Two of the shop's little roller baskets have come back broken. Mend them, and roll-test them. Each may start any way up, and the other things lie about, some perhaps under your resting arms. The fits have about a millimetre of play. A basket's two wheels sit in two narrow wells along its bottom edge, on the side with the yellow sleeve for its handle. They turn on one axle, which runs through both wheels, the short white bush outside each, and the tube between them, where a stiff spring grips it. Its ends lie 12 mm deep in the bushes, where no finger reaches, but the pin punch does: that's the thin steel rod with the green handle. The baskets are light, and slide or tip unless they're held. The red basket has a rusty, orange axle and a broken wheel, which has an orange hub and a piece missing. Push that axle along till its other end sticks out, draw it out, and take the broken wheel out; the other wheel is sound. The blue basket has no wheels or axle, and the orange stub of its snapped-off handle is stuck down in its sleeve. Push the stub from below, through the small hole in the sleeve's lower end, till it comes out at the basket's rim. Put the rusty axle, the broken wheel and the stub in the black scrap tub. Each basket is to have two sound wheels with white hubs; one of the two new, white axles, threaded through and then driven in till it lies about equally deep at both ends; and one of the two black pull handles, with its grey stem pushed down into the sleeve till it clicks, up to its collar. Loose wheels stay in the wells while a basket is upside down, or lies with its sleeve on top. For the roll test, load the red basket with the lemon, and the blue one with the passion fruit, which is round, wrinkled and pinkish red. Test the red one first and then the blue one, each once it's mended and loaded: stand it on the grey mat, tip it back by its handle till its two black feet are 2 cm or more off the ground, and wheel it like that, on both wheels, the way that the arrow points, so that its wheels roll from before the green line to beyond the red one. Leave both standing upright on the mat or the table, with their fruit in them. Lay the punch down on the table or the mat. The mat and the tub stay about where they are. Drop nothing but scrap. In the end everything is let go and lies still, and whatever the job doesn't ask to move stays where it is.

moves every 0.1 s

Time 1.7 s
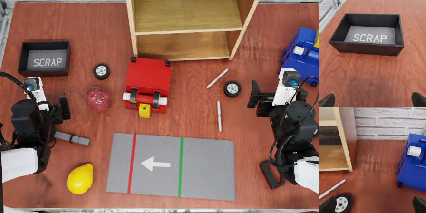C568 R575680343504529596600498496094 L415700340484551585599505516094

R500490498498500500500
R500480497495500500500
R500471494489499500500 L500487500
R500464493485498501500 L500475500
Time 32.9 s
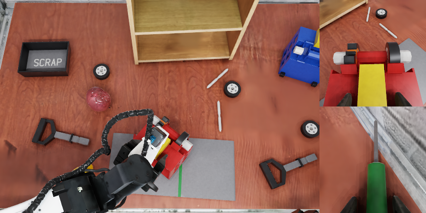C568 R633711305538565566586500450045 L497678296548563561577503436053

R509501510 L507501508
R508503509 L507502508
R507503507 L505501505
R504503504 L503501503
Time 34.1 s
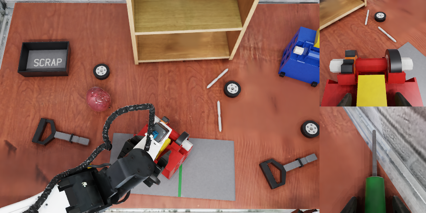C568 R635711309540563566586499449045 L499678298550561561577501436053

R499503498
R499503498
R499503498
R499503498
R499503498499500501460
R498503498499500501460
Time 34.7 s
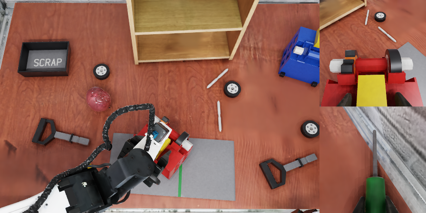C568 R635711309540563566586500449023 L499678298550561561577501436053

R499502498499500501476
R499502498499500501479
R499503498499500501479
R499502498499500501479
R499502498
R499502498
R498502498
R498502498
R497489498
R495476498499499501490
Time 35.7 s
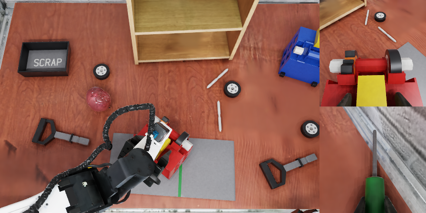C568 R635711308539566565586500448022 L499678298550561561577501436053

R482470497499494501490
R473466501502488499490
R467464505504484498490
R472472509505485498490
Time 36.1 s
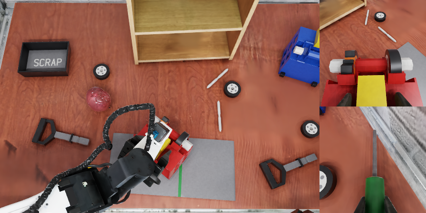C568 R627704304533569564589500454022 L499678298550561561577501436053

R468476508505483500490
R464477507505481500490
R461472507506480500490
R458468508508477499490
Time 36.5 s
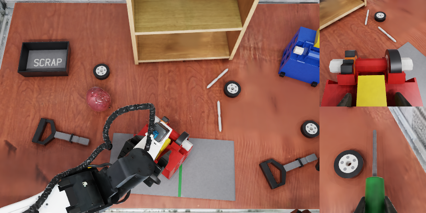C568 R616701303521572566594503467022 L499678298550562561577501436053

R456470507507476500490
R463472508507478500490
R462470508507477500490
R461467508508475501490
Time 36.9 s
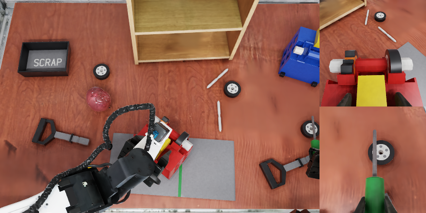C568 R604698300505574567599507485022 L499678298550562561577501436053

R467469509509478500490
R465469508509477501490 L499501500500500500460
R461470506509475501490 L499501500500500500460
R469471508510479500490 L499501500500500500467
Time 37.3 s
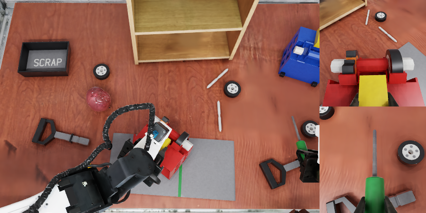C568 R593695299489575566599511505022 L499678299550562561577501436030

R468470508511477501490 L500501499500500500471
R466470506510475502490 L500501499500500500471
R460469505510472503490 L500501499500500500471
R458469504510470503490 L500501499
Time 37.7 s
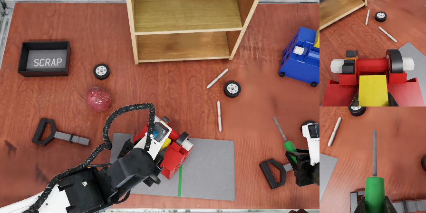C568 R583690297473574561596514526022 L499678299550562561577501436030

R459472503510470504490 L500486499
R461474502509470505490 L499471499
R463475501509470506490 L501464499500496500490
R465476501510470507490 L504460500501491498490
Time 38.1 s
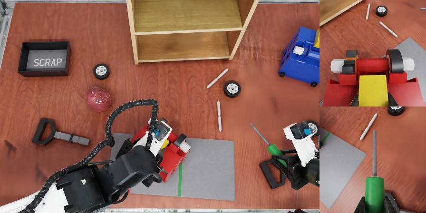C568 R572687294453574549584520550022 L497677297545568558577503436030

R467477500510470507490 L508463503503484494490
R468478500510470508490 L513465507505478491490
R470479500510471508490 L515468511507472490490
R472481499510471509490 L514468514508469489490
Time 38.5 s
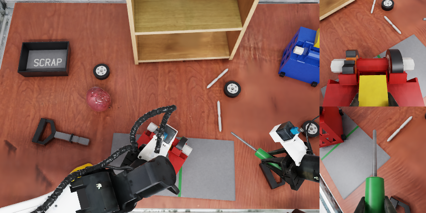C568 R565686292438571531565526571022 L500676294534572561584506447030

R476483498510472509490 L511477515509474488490
R480485497510472510490 L506486515510479488490
R484486499510475510490 L502493515510485489490
R486487500509479509490 L503498514509489491490
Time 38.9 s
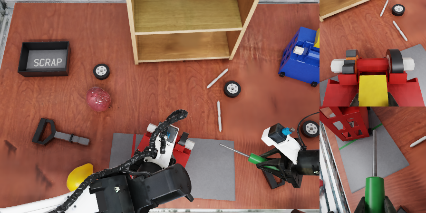C568 R561686289428568513543530585022 L501677295527569567591503460030

R488487501510486508490 L503498512509491492490
R485486505509492507490 L503499510507493494490
R483487508508496506490 L502499509507495496490
R482487510507499506490 L501500508506495497490
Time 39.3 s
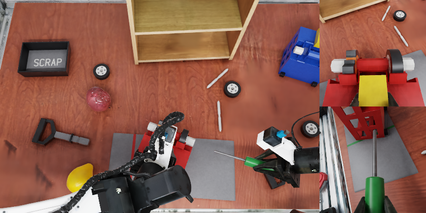C568 R558686288426567506533529590022 L502677296527566570593501463030

R484488513507501506490 L501500507505496497490
R485488514507503506490 L501501506504496498490
R485489514506503507490 L500502505504496498490
R485489513506503507490 L500504505503496498490
